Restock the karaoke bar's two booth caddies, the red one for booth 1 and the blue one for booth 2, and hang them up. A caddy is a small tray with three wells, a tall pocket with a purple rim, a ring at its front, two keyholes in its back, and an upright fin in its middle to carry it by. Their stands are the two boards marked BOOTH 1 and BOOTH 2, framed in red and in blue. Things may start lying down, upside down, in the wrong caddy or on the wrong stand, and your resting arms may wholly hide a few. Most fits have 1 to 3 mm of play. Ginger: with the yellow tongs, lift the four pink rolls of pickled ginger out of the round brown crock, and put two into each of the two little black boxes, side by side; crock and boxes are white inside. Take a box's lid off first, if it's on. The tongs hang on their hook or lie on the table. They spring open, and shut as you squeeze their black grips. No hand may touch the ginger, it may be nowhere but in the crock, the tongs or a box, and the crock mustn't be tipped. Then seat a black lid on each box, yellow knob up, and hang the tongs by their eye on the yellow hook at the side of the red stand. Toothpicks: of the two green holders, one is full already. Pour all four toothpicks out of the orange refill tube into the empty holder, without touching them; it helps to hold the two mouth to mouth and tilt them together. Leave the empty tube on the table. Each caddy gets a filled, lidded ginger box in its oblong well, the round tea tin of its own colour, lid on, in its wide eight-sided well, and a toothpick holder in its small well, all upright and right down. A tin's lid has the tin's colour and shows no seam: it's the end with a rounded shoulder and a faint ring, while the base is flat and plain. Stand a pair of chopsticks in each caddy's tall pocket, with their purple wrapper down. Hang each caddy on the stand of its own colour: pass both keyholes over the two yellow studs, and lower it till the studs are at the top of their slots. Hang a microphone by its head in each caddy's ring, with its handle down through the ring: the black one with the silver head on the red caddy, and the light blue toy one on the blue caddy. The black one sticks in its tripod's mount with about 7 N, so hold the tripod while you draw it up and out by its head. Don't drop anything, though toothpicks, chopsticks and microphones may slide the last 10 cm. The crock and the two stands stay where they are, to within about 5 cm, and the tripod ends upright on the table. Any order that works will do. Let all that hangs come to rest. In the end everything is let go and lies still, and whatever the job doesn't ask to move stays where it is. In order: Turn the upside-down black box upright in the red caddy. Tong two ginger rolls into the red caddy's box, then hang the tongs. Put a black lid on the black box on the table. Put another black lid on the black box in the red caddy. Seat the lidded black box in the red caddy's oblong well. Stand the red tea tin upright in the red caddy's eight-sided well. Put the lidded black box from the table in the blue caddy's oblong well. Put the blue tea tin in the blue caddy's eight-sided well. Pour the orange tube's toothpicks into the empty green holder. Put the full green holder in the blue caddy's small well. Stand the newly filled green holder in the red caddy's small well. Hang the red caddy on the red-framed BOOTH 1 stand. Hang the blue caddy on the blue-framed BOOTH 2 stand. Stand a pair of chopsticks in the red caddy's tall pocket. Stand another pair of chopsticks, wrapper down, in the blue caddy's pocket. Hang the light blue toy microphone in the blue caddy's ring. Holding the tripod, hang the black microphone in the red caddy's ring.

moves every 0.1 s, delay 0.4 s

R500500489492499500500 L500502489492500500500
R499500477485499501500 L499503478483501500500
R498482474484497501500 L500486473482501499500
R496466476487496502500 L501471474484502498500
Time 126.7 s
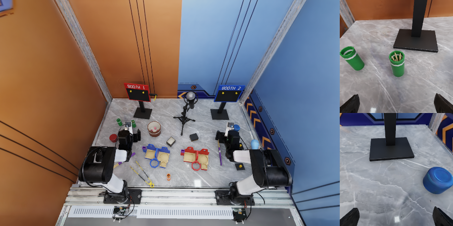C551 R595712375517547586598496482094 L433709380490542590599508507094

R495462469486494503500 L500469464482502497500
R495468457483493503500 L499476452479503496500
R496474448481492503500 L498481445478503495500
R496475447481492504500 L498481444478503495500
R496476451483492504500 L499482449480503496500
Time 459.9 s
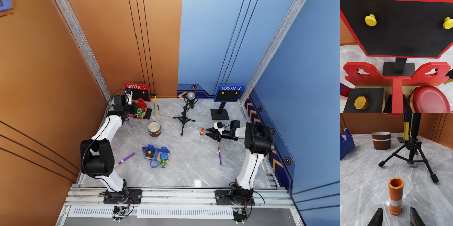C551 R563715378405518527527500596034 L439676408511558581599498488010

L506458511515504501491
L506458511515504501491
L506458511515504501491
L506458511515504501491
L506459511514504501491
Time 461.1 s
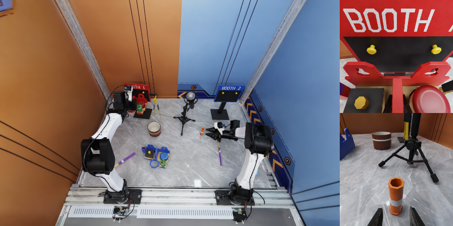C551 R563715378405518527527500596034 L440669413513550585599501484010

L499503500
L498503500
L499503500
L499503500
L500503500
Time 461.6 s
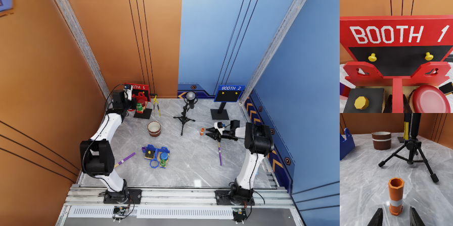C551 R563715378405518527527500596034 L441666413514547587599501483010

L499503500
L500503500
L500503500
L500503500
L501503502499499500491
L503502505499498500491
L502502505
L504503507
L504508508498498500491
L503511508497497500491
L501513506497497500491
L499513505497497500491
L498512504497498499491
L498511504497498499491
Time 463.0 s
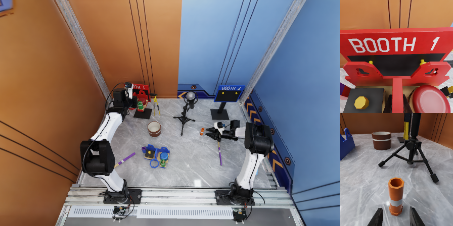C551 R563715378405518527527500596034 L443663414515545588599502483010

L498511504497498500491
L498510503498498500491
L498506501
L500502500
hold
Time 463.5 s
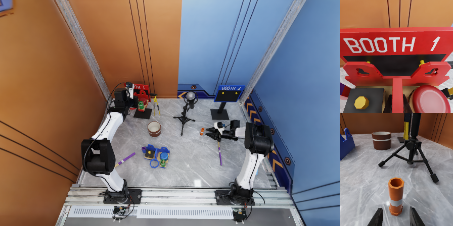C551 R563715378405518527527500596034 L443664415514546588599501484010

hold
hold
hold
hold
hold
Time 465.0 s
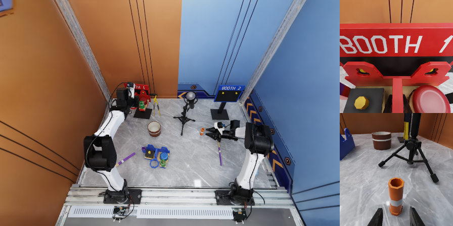C551 R563715378405518527527500596034 L443666418513547587599501485010

L501499503
hold
hold
hold
L499501501
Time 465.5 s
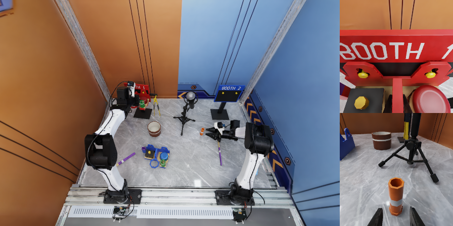C551 R563715378405518527527500596034 L444666420513547587599501485010

L498501502500500500491
L498504502
L498507501
L498508501
L498509501
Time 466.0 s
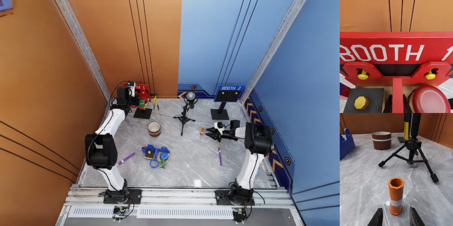C551 R563715378405518527527500596034 L444666420513547587599501485010

L498512500
L498516499
L499515499
L499510500
L499506501
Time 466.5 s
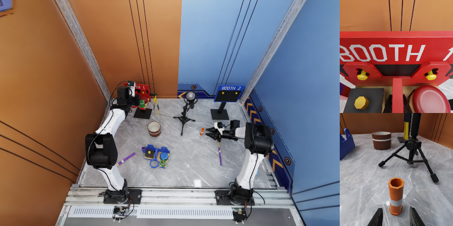C551 R563715378405518527527500596034 L444666420513547587599501485010

L498504501
L499505500
L499506500
L500506500
L499503500
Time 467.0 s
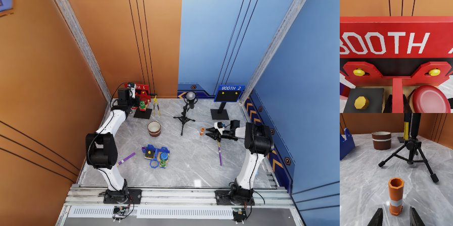C551 R563715378405518527527500596034 L444669420512548587599501485010

L499503500
L499503499
L499503499
L499503499
L499502499
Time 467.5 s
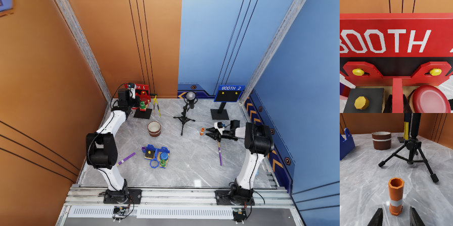C551 R563715378405518527527500596034 L444670420512547588599501485010

L500502499
L500502499
L499502499
L500502499
L500502499
L500502499498499500516
L500502499498499500516
L500502499498500500513
L500502499
L500502499
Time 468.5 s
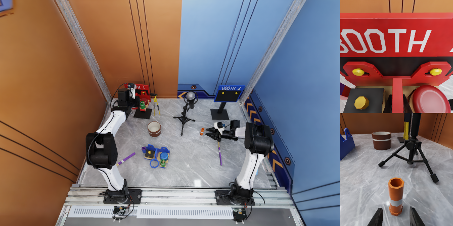C551 R563715378405518527527500596034 L444670420513546588599501485011

L500502499
L500502499
hold
hold
hold
hold
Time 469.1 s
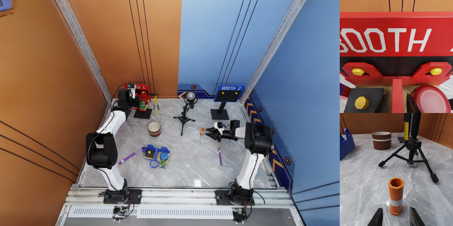C551 R563715378405518527527500596034 L444670420513547587599501485025

hold
R505487506499507498500 L499496491
R509474513498515496500 L498492482499500500500
R508474514499514496500 L498491482
R506468514501517496500 L497486478
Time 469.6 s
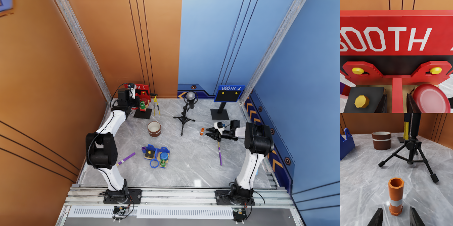C551 R563715378405518527527500596034 L444670420513548587599501485025

R503469509499520496500 L497483477
R496472500496524496495 L496487475499498498500
R493467502498526495495 L496491475496497496500
R487470502498528495495 L498494478494495493500
R485476501497530496500 L498498479492493490500
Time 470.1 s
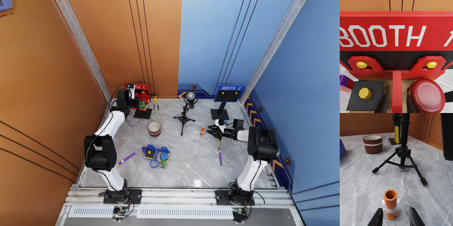C551 R564707379411522539540501592034 L443668416512549586599501485025

R481482499497532496500 L498498478491491487508
R479485497497533497500 L497495477490488485508
R490489503499527498500 L498489481494490488500
R492490504500525499500 L496487481495489488500
R491492502499525499500 L495488478494488487500
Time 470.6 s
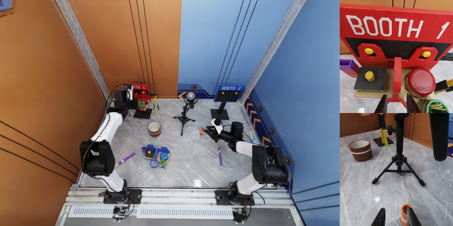C551 R557697372425531559563503578028 L442667410512554583599494489027

R486493497500522499500 L495489479494488488500
R481490493501520499500 L494489477494487487500
R483492494500522500500 L493491476494486487500
R486494495500521500500 L493493476494487488500
R482493494500520500500 L493495475494486488500
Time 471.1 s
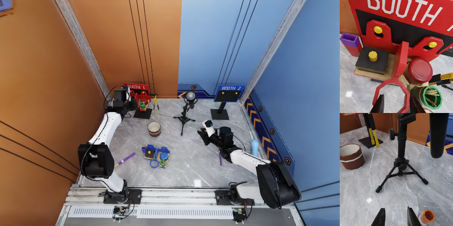C551 R545694367442537573578502562028 L442668404511562578598479503032

R482489496502521501500 L493497474493486487500
R480485498503520502500 L493498475493487488500
R477487497502520502500 L493501473492486488500
R477491496501520502500 L494504471492485487500
R478493495501519502500 L495505472493486488500
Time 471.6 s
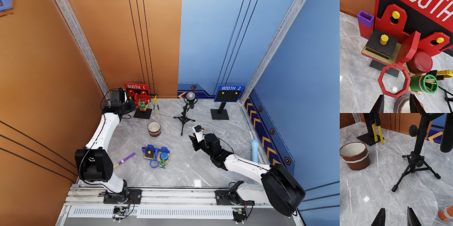C551 R532694359453542578586500551028 L440667398510567573592466519032

R477495494501519501500 L493508470492485488500
R477496493501520501500 L493512468491485488500
R478496493501518501500 L493513470491486489500
R477498491501519501500 L494515468490485488500
R477500490500520500500 L494515468490485488500
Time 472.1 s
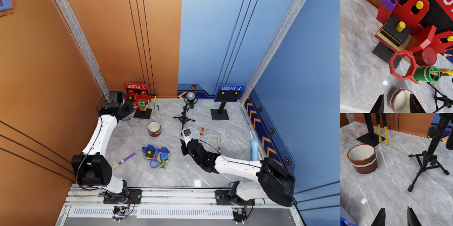C551 R519693352464544582591499540028 L438667390509572569582456536032

R479500491501518500500 L495515469491486489500
R478501489501518500500 L495516467491485488500
R479503489501518500500 L496518466490484487500
R481502492502516500500 L496516469491486489500
R481503491502516499500 L496519467490485488500
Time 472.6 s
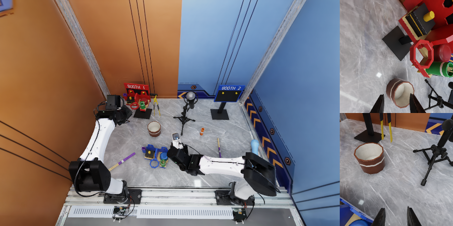C551 R505694346477547585596498527028 L436671382507578563569451553032

R483504491501517499500 L496522463489483487500
R480504492502517499500 L495526457488480485500
R482507490502516499500 L495527456488479485500
R489509493502516498500 L495528456488478485500
R492509495502516497500 L495530457487478485500
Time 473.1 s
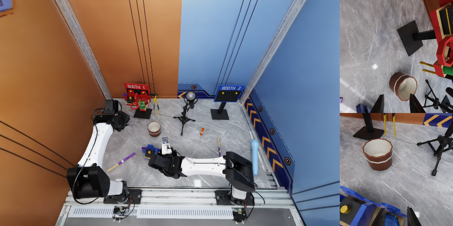C551 R492695340489551586599499514028 L433676373507583556551449569032

R496508497503515497500 L496531457487478485500
R498509498503514497500 L496532457487478485500
R500509499504512497500 L497532458487477486500
R500509501504511497500 L498532459487477487500
R500509503504509497500 L498532461486477487500
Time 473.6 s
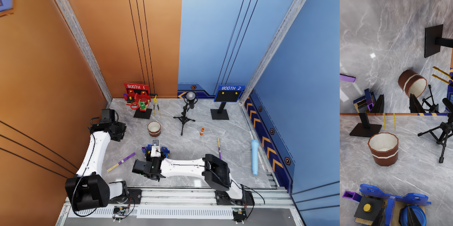C551 R481698336501555584600501498028 L430685359507588547523453585032

R499509505504507497500 L498533461486477487500
R501507504504505497500 L498533463486476487500
R502505504504503497500 L500533464486476488500
R502504503504502497500 L501531468487477489500
R501504503504501497500 L502527471488479490500
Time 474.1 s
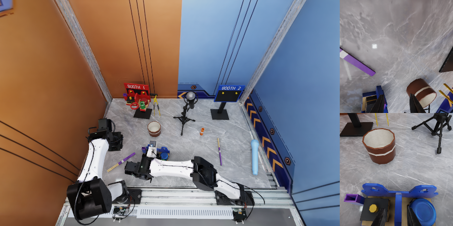C551 R478700336511556582599503484028 L426696347509593536491465593032

R500504504504501497500 L503521478490484492500
R500504504504501497500 L504518481491485493500
R500503504504500497500 L505518483491487493500
R501501503504500498500 L504518483491488493500
R501498502503500499500 L504517484491489494500
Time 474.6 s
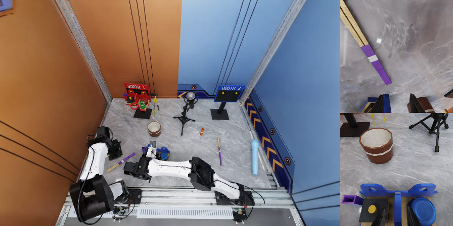C551 R478701336514556582598503482028 L424707337512596526462480591032

R501498502 L505516485492489494500
L506516485492489494500
L507516485491490494500
L508516486491492494500
L508514486491494495500
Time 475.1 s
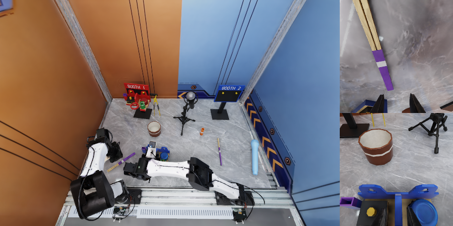C551 R478702336515553583598501481028 L424711335513597522449488585032

L508511486493495496500
L507509486494497497500
L507508486495498497500
L507507486495498497500
L507507486495499497500
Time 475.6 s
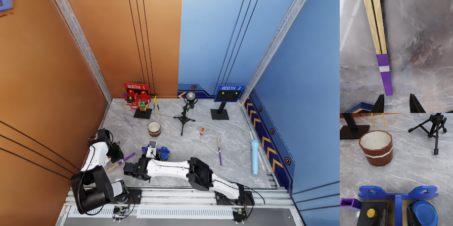C551 R478702337515553584598501481028 L424714335515597518441494581032

L507507486495499497500
L506505488495499498500
L505503491497499498500
L503501494
L502500496
